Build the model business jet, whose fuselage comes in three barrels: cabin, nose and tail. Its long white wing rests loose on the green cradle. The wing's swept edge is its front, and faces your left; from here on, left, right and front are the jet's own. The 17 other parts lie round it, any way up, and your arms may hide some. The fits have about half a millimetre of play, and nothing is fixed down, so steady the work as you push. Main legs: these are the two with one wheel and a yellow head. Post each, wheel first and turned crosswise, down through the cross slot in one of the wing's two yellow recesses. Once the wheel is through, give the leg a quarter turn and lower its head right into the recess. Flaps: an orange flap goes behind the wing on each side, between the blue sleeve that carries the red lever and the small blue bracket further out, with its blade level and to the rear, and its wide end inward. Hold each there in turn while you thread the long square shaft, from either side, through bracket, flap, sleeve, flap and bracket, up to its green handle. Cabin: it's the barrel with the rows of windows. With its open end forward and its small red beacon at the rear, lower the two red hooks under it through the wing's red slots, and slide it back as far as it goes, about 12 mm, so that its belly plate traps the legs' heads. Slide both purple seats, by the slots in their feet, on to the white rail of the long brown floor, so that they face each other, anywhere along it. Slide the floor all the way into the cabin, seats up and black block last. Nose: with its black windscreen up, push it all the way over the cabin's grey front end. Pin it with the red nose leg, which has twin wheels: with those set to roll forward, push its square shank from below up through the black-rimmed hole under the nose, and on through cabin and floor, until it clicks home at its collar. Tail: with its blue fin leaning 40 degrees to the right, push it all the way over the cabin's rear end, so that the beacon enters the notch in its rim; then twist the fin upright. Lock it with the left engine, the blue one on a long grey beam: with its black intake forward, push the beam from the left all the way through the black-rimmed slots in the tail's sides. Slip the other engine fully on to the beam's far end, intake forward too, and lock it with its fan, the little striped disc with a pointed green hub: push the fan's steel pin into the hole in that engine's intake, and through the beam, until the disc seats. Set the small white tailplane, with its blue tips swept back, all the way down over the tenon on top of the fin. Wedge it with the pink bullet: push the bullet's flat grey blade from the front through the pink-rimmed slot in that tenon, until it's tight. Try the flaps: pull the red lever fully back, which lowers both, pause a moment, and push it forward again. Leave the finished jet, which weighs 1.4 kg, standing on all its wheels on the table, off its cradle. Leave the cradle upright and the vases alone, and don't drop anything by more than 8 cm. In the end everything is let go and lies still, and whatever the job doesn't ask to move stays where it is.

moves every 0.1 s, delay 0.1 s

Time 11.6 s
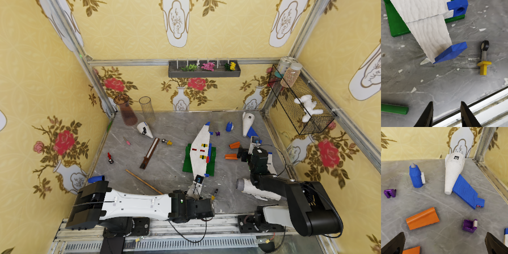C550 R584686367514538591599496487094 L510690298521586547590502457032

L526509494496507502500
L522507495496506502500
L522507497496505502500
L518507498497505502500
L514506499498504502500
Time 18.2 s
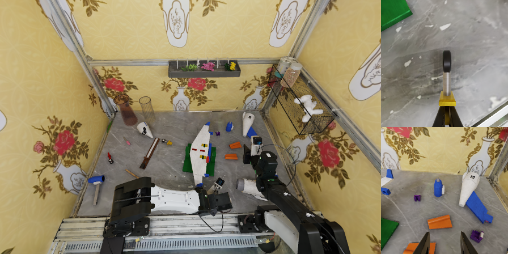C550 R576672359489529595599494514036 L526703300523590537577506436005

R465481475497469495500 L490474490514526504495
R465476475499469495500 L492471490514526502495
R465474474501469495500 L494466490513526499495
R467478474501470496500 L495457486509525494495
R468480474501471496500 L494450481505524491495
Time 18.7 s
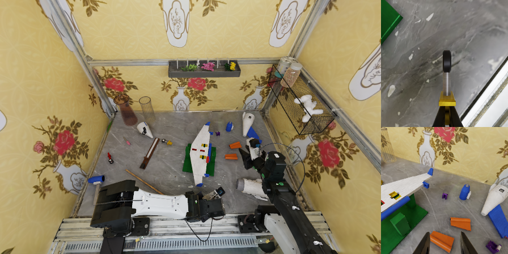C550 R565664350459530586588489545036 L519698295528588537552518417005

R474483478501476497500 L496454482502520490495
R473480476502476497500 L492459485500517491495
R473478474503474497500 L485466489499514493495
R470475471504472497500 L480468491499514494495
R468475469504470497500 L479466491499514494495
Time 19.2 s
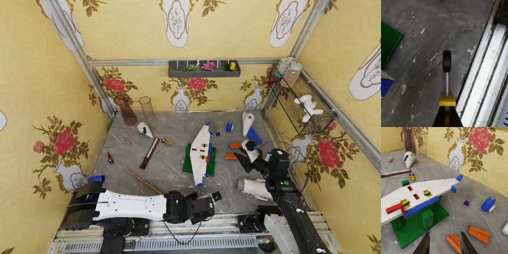C550 R556659343438531572572485568036 L514686290543585530535515408005

R468478467504469498500 L483467496500511493495
R468480466504469498500 L487472500502508493495
R467483465503469498500 L489476502503506494495
R467483465503469498500 L491476504503505494495
R469483465503469498500 L492474505503505493495
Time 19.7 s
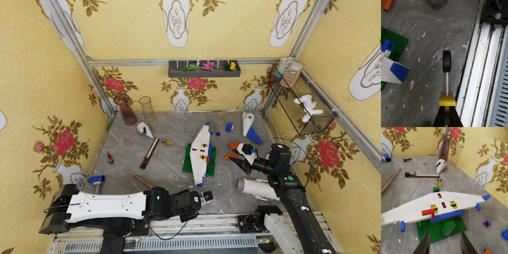C550 R545652333418530549544479587036 L508678291551582527527514405005

R470485465503470498500 L492473506503505492495
R471487464503470499500 L494470510506503490495
R472488463503470499500 L498467513508502489495
R474488464503471499500 L502464517510500488495
R474487464503471500500 L504461519511499487495
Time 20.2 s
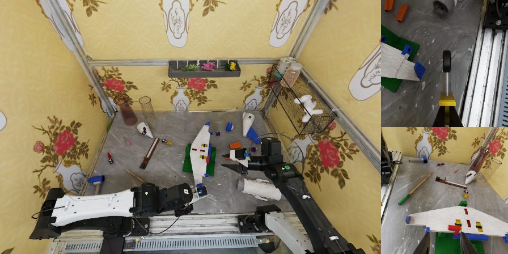C550 R534650324408533519510474596036 L505671295556577530526518405005

R478489467503474500500 L505456523512498486495
R483491471502479501500 L504452524514497485495
R488490476501483502500 L504450523514497484495
R491490479500486502500 L505450519513498484495
R493489482500488502500 L506454517511498485495
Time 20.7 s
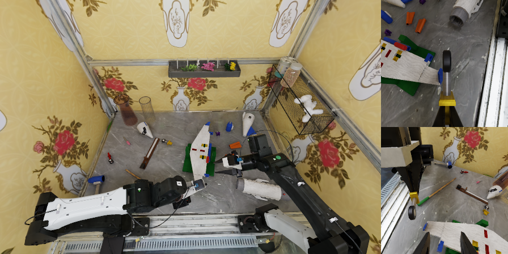C550 R527650317407536497486471595036 L504664302561569539529527408005

R493489482500488502500 L506460512509498488495
R493489482499489503500 L507466507507499489495
R493489482499489503500 L507467504505499490495
R493489483498489503500 L507468504505499489495
R493488484498490502500 L507468504504499489495
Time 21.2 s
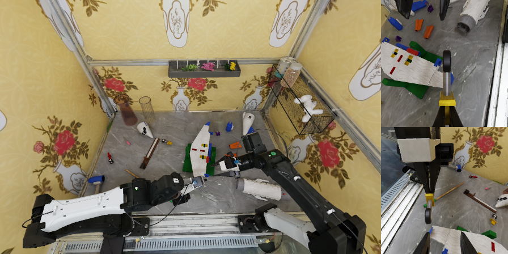C550 R524650313408537487475470592036 L504662304562566542530530409005

R494488484498490502500 L506469503504499490495
R495489484498491502500 L506472503504499491495
R498489487498493503500 L504480502503499493495
R499489489497495503500 L502492500501500497495
R501489491497497503500
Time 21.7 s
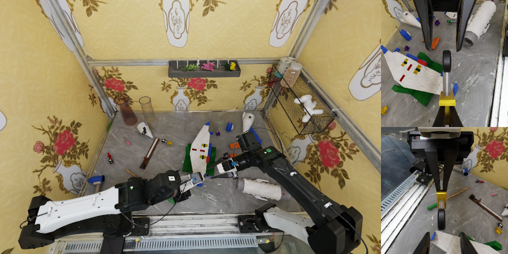C550 R522650311410538481468468589036 L506654306567558546534531411005

R501488491497497503500 L500502499
R500488491497497503500 L500502499
R500488491497497503500 L500502499
R500490492497498503500 L500502499
R501494494497498502500 L500502499
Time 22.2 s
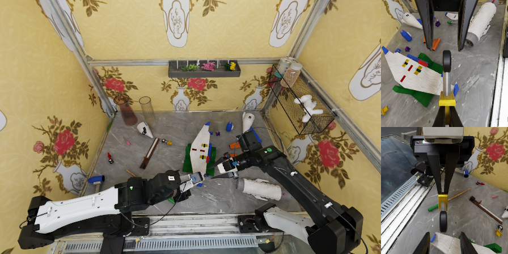C550 R522648310409537479467469589036 L506654306567558546534531411005

R501497496 L500502499
R501498498 L500502499
L500502499
L500502499
L500502499
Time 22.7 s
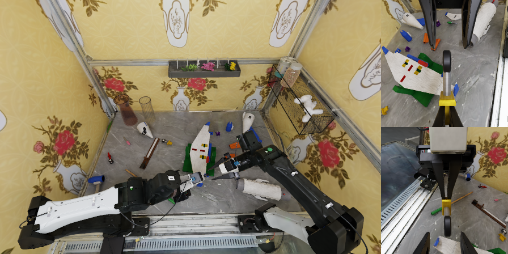C550 R522647308409535477466470589036 L506654306567558546534531411005

L499502499
L499502500
L499502500
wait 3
R490504500
R483506498501500499500
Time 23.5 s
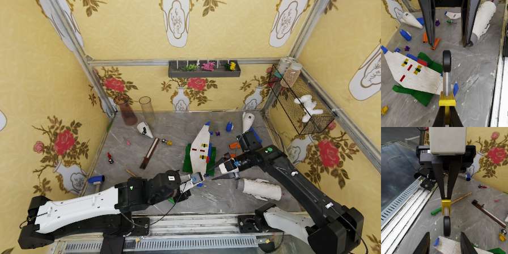C550 R522647309409535477466470589036 L506654306567559546534531411005

R479509498
R482511500501503497500
R487510504501504497500
R489509504501505498500
R491509504501504498500
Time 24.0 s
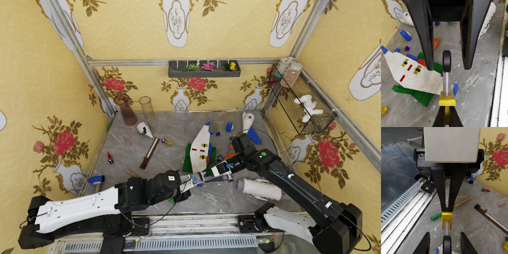C550 R515648307410535475463469588036 L506654306567559546534531411005

R491510502500504498500
R491508502501503498500
R491509501501503498500
R492509502501503498500
R495509502500504498500
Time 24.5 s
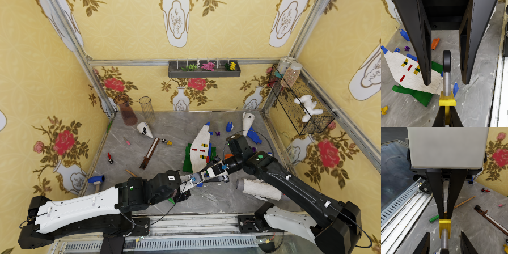C550 R512650306410536475463469588036 L506654306567559546534531411005

R497508503500504498500
R499508503500503498500
R499507503
R499507502500502499464
R499507502500502499464
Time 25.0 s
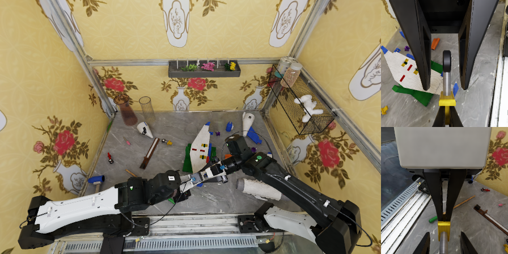C550 R511650306410536476464470588015 L506654306567559546534531411005

R500506501500502499485
R500505502501502499492
R501504502501502498492 L502499499
R501503502501502498492 L502499499
R501503501 L502499499
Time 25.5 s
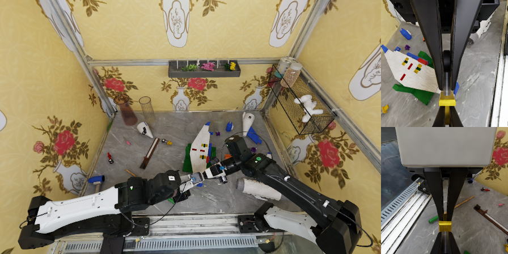C550 R511651306410536476465470589008 L505655306566559546534531411005

R501503501 L502499499
R501502501 L502499499
R501502501 L502498500
R501502501
R500502501 L501498501
R500502501 L501498500
R500502501 L501498500
L501498500
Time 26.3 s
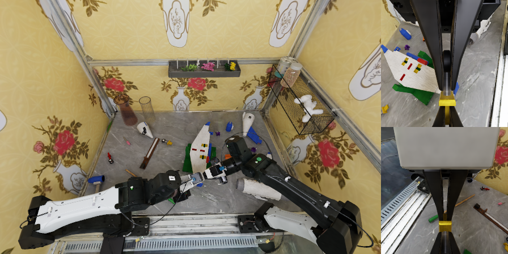C550 R511651306410537477465469589008 L505655306566560546534531411005

L501498500
L501498500
L501498500
L501498500
L500499500500500499514
L499500500500500500512
L499500500500500500509
R499496497499497502493 L498502500
R499495496498497503492 L489494494
R499495496498497503492 L481487488
